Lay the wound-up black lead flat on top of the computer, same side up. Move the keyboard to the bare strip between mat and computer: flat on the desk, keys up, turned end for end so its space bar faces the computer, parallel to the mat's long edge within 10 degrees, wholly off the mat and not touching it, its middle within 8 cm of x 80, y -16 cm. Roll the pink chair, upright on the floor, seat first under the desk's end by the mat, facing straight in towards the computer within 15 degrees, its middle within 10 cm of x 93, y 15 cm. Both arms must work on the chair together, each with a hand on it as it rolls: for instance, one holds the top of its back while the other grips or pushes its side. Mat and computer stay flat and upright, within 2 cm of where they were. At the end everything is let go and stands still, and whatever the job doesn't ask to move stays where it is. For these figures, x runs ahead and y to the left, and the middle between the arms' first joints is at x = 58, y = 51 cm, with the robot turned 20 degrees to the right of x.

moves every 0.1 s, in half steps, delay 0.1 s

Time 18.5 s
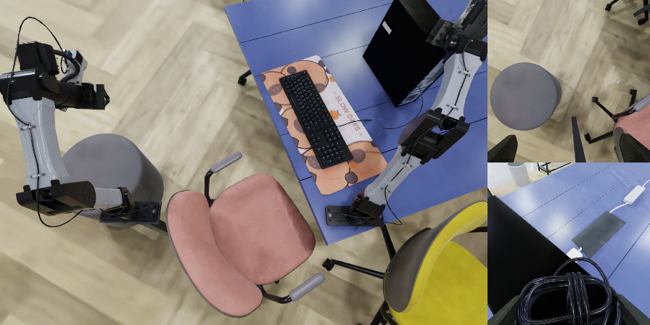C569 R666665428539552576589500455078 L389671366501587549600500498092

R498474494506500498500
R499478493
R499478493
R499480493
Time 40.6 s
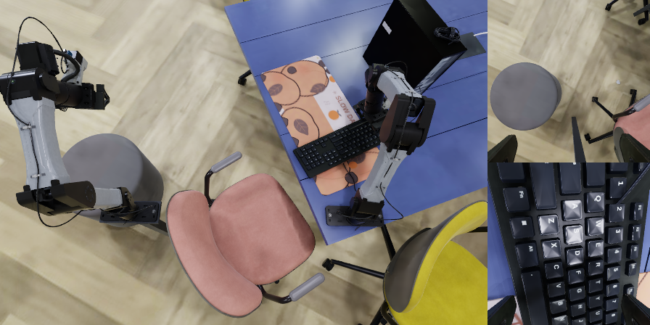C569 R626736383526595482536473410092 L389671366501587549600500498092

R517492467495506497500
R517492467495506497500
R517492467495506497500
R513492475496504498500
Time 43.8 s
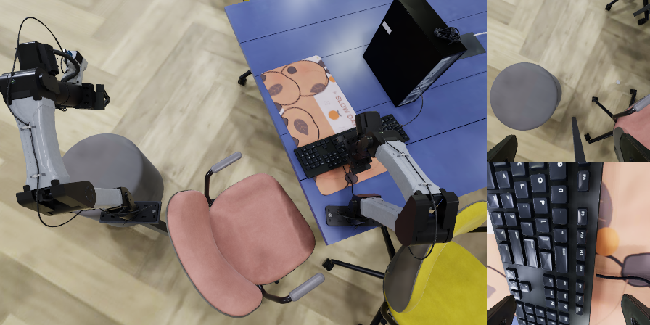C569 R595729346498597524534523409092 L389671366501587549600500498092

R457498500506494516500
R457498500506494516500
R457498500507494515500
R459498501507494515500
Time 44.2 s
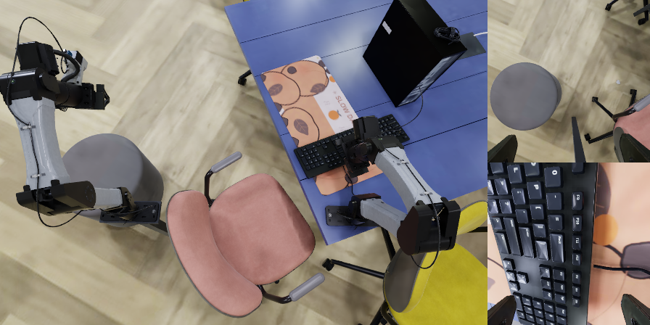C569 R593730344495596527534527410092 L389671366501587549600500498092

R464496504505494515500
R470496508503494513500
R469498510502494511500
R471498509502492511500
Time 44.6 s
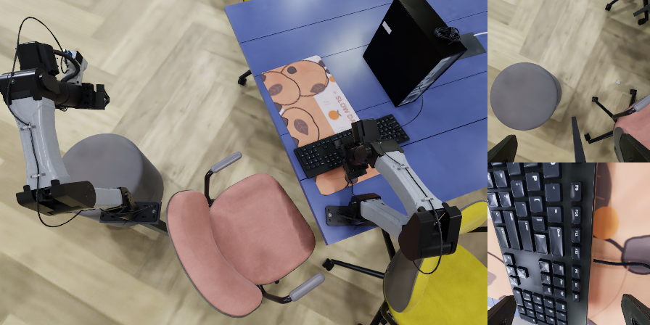C569 R592730343494596529533529410092 L389671366501587549600500498092

R471498509502492511500
R471498509502492511500
R477498507501494510500
R484500503500496506500
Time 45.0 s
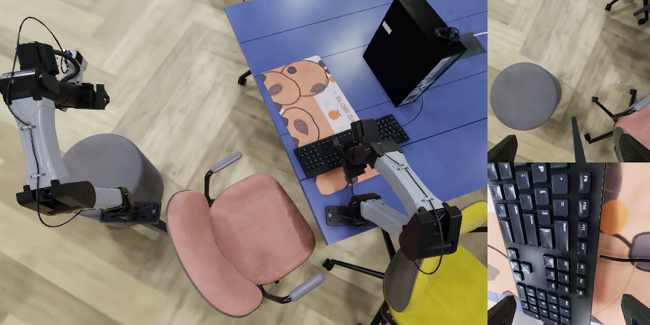C569 R590729344491595530534531411092 L389671366501587549600500498092

R490500503
R495498504
hold
R501498504
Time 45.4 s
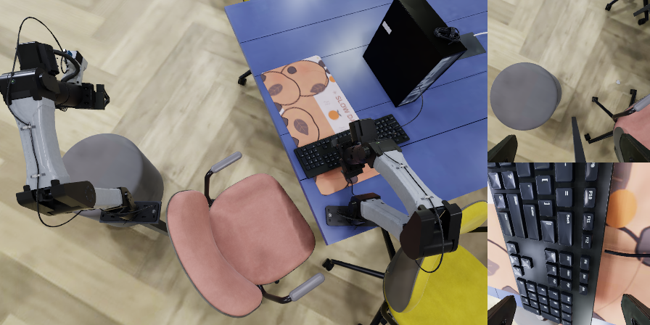C569 R588730344488595529534531411092 L389671366501587549600500498092

R503498503
R501498502
R501496502
R501496502
R501496502
R501496502
R501496502
R501498502
R501496502
R501496502
R501498502
R501498502
hold
R504516499500502500500
R507532499500504500500
R506540500
R503548492493504498500
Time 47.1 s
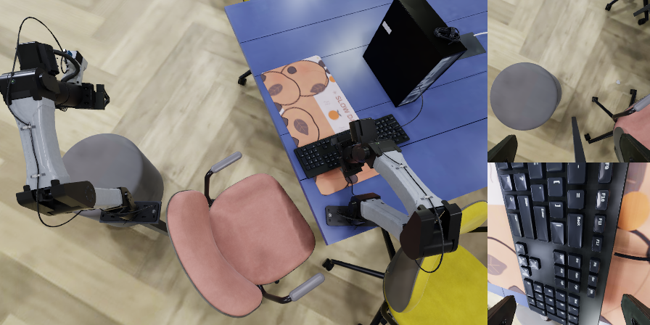C569 R587730346487594532534535413092 L389671366501587549600500498092

R502538499490504498500
R498532504490502498500
R496524511493502498500
R494514518
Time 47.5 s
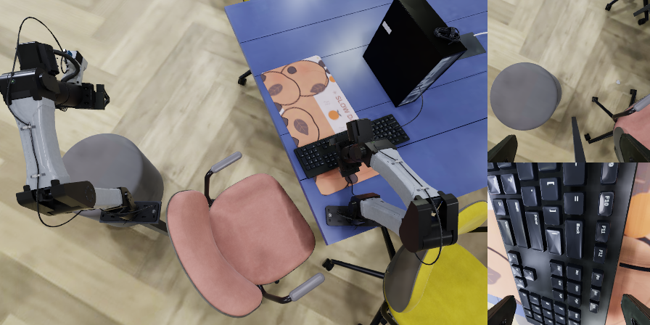C569 R587734347488594531533533411092 L389671366501587549600500498092

R491504523497506500500
R488494532500508500500
R486490539503514500500
R487490543503518500500
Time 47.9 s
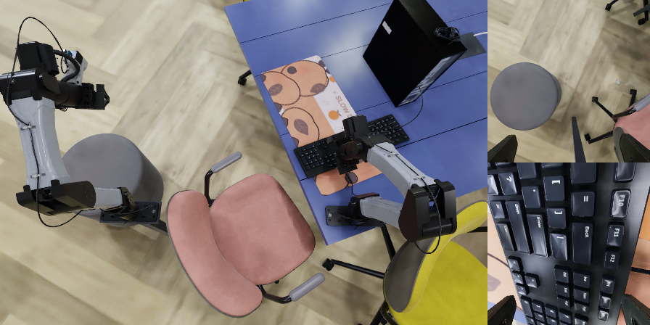C569 R586736350490596528531530409092 L389671366501587549600500498092

R483488557505524503500
R482486565508526503500
R486488570507530502500
R487490571507532502500
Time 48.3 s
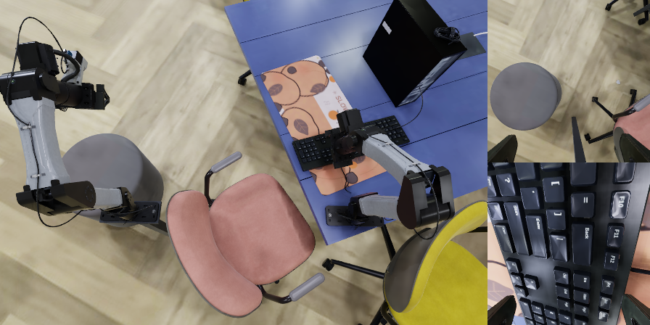C569 R584736355493596527521528406092 L389671366501587549600500498092

R491490576508532501500
R495492578507532499500
R499492582509530498500
R504492581509528498500
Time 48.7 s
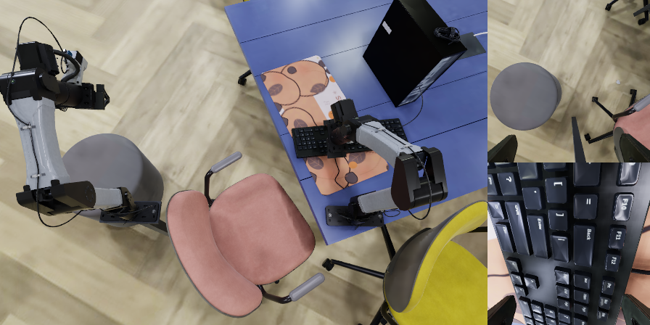C569 R583736363496596528508528404092 L389671366501587549600500498092

R508492580509524498500
R512494582509520498500
R516494581507518496500
R525496581506518498500
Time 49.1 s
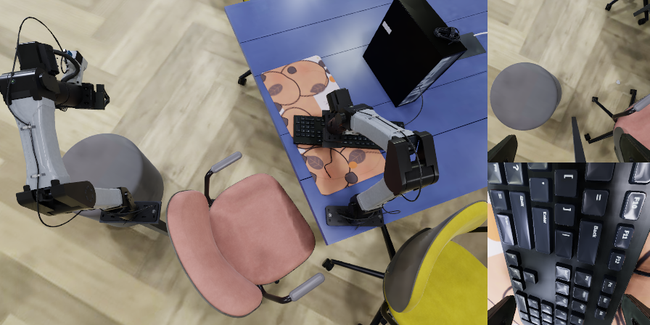C569 R582735373499596528498528404092 L389671366501587549600500498092

R531496579507518496500
R537498577509518495500
R540502568509516495500
R538510554505514496500
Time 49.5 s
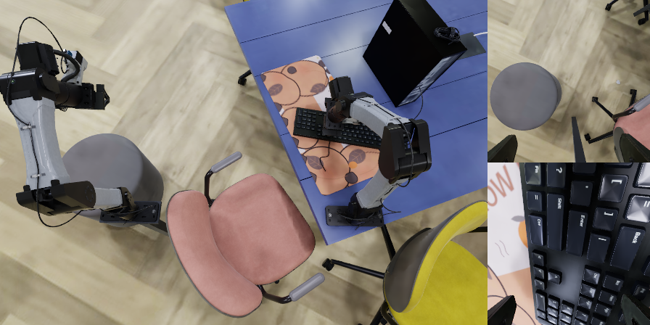C569 R584734385501595532491532406093 L389671366501587549600500498092

R537510550503514497500
R537510550505514496500
R537510547506512498500
R538512544503512497500
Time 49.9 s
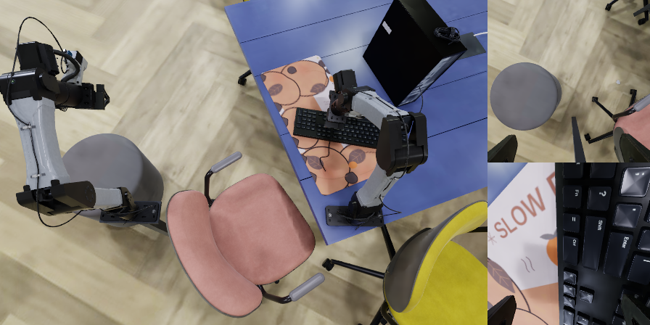C569 R589734394504593535484536408092 L389671366501587549600500498092

R541512541503512497500
R541510541503512497500
R541510539503512497500
R541510539503512497500
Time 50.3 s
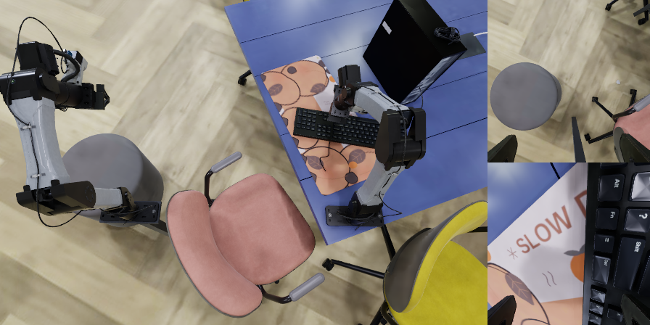C569 R594734400507592538480538410092 L389671366501587549600500498092

R542512537503512497500
R545514538503512497500
R547512536503512497500
R547512536502512496500
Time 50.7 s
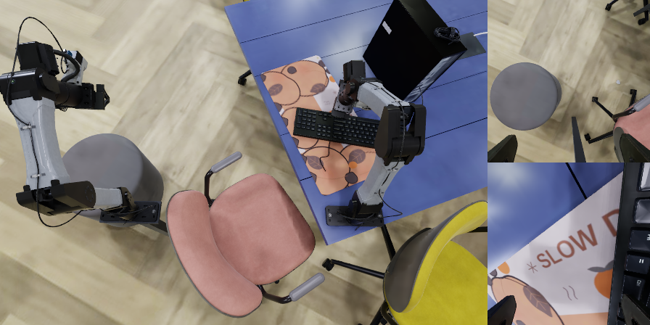C569 R599733406509591540475541412092 L389671366501587549600500498092

R545514538502512496500
R544514536502510496500
R544514536503510497500
R544514536503510497500
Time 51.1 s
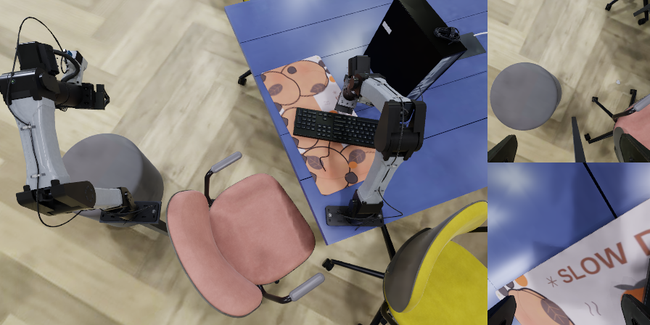C569 R604733411512590541471543414092 L389671366501587549600500498092

R544514539503510497500
R542514537502510496500
R542514537502510496500
R543514535502508496500
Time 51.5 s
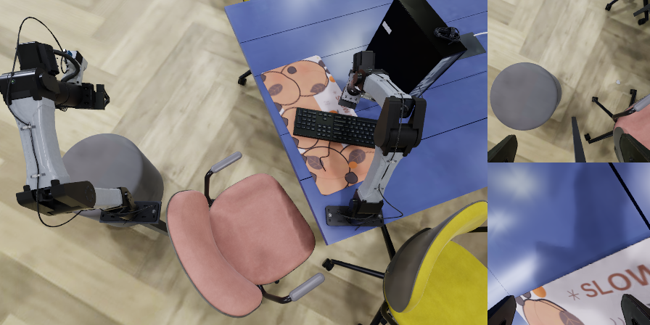C569 R609733418514589544468546417092 L389671366501587549600500498092

R535516523500508497500
R533518517499506498500
R530518517499506498500
R530518517499506498500
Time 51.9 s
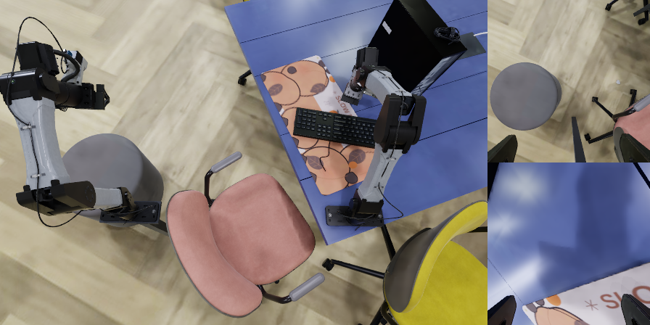C569 R612732422516588545466548419092 L389671366501587549600500498092

R529518512497506497500
R528520511497504497500
R529520509497506497500
R531520508496506498500
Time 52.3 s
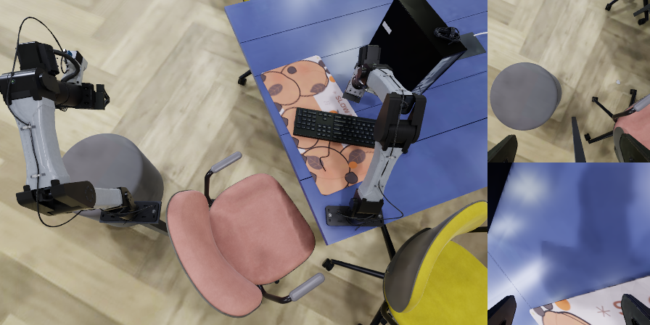C569 R615732424517587546465550421092 L389671366501587549600500498092

R528520508496506498500
R524520503
R518522500
R516522497
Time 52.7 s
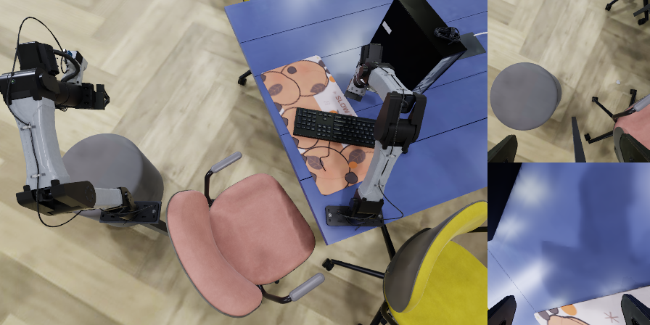C569 R617732426518586547464550421092 L389671366501587549600500498092

R516522497
R516522497
R516522497
R513518497
R507510499
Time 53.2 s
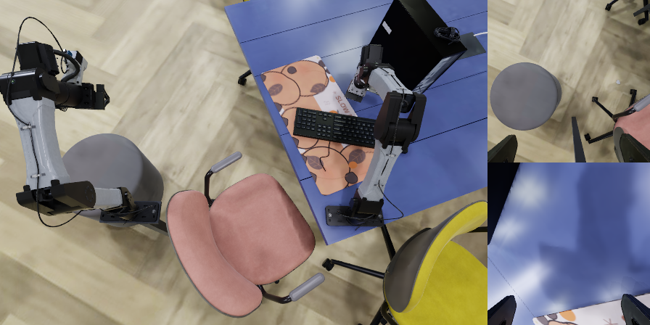C569 R618734425519587545463549421092 L389671366501587549600500498092

hold
hold
hold
hold
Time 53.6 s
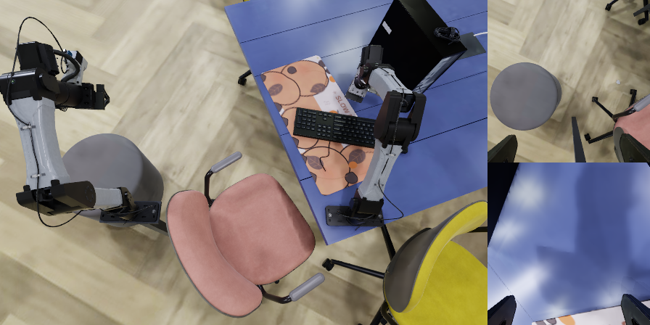C569 R619734425520587545463549421092 L389671366501587549600500498092

hold
R489500493
R477496488
R463464482
R454432474
R441432459501492502500
R438430455510488502500
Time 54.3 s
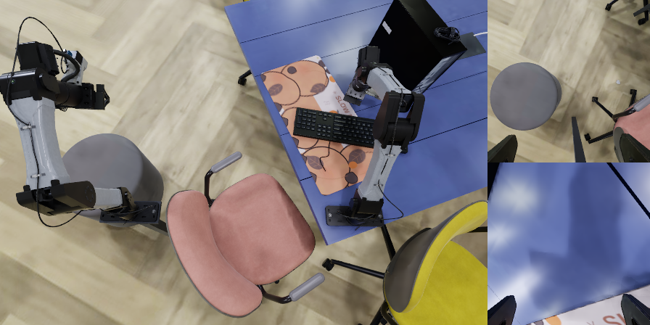C569 R615734421520590539463543418092 L389671366501587549600500498092

R445450442507486502500
R443480427500484503500
R440496420495482504500
R439496423495480504500
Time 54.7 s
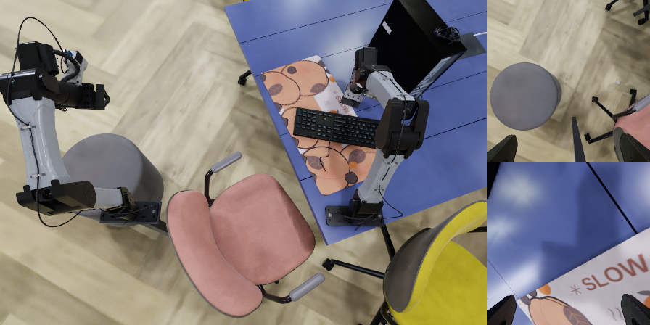C569 R609728413518590541467544417092 L389671366501587549600500498092

R436490426498478504500
R435490424498476504500
R436492426497476505500
R438494424497476505500
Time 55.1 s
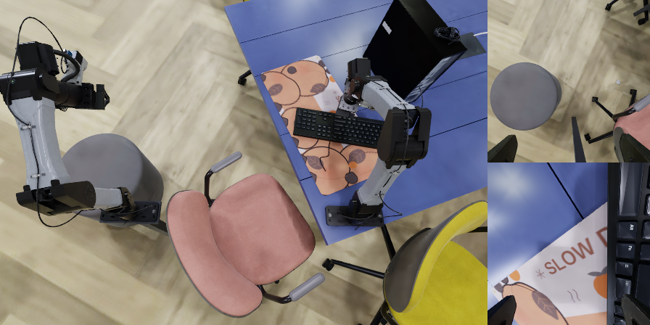C569 R601729401514591538473541413092 L389671366501587549600500498092

R438496419494476505500
R440498420494478505500
R440500417494478505500
R441502416494478505500
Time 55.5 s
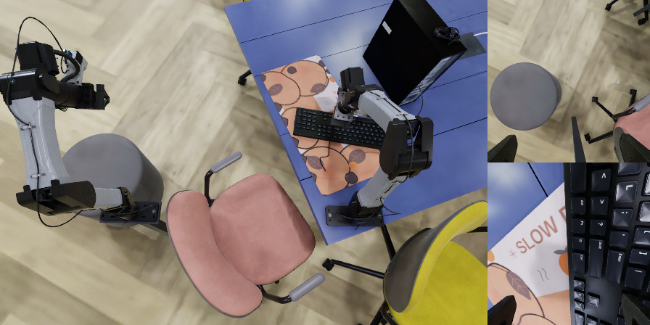C569 R594729391510593537480538410092 L389671366501587549600500498092

R445504418494478505500
R458502439497484505500
R466502445495486507500
R467504446494488505500
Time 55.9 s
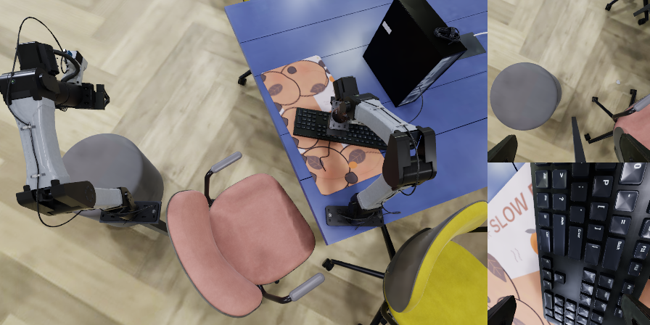C569 R588729383507593535487536408092 L389671366501587549600500498092

R466504445494488505500
R468504451497488505500
R475504456497492505500
R478504459497492505500
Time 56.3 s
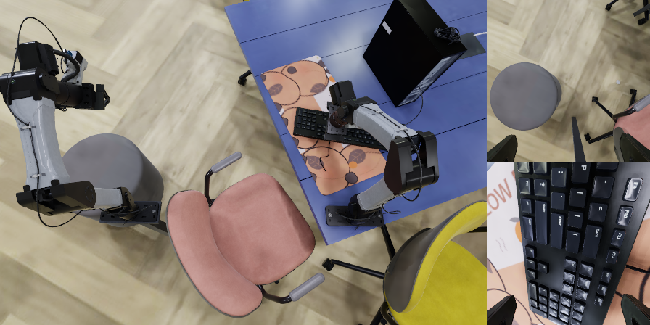C569 R585729378505594533491534406092 L389671366501587549600500498092

R477504461497494505500
R479504460497494505500
R479504460497494505500
R480504462497494505500
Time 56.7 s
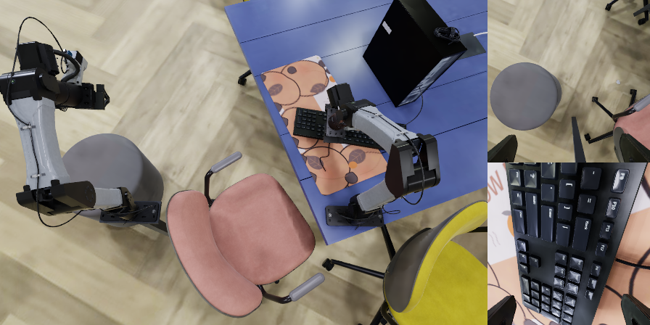C569 R583729375504594533493533406092 L389671366501587549600500498092

R483504467497494505500
R487506472497496505500
R488506474498496504500
R489506475498496504500
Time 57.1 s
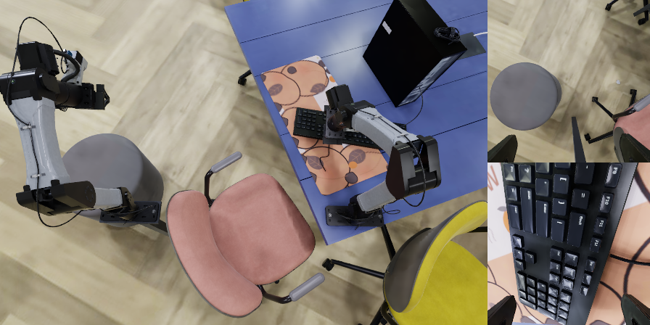C569 R582729374503594533494533406092 L389671366501587549600500498092

R489504475498496504500
R489502478
R491502484
R494502490
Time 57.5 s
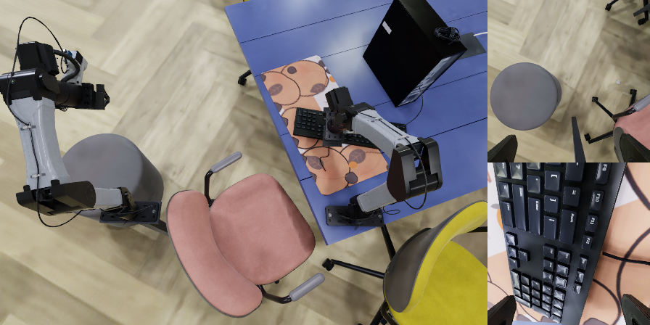C569 R581729372502595532495532405092 L389671366501587549600500498092

R496502495
hold
hold
hold
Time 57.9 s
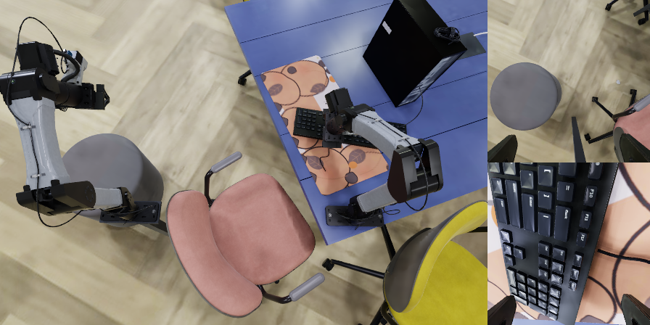C569 R580730371501595532495532405092 L389671366501587549600500498092

hold
R501520504
R503540510
R505546512
R508548512493500498500
R510536518493500498500
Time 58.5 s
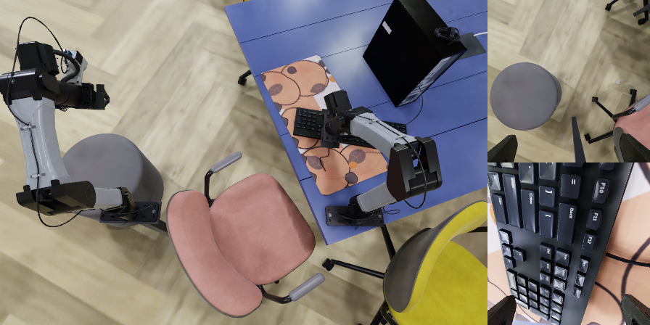C569 R580733373500594534495534406092 L389671366501587549600500498092

R512524524495500497500
R515514530
R514504541
R511492553
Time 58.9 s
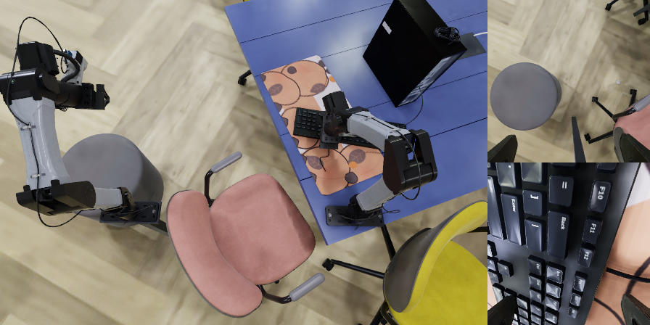C569 R580738373501595531494531405092 L389671366501587549600500498092

R511488556503500500500
R514490556502502499500
R517492557502504499500
R521494558502506499500
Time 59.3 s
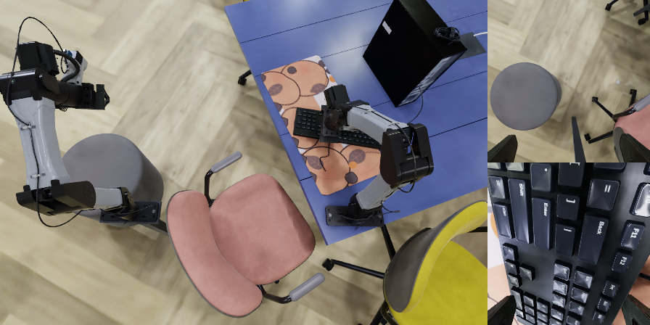C569 R581737379501595530493530405092 L389671366501587549600500498092

R527492572507508496500
R535488584512512495500
R541486588516512494500
R546486587518514493500
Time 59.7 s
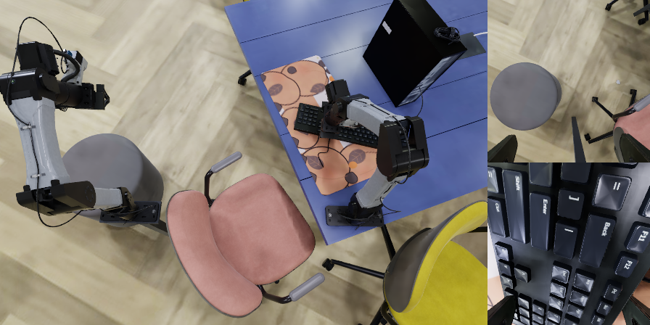C569 R582738383500596528490528404092 L389671366501587549600500498092

R552486582515514493500
R554486578513514491500
R558486577512516490500
R560488573514516488500
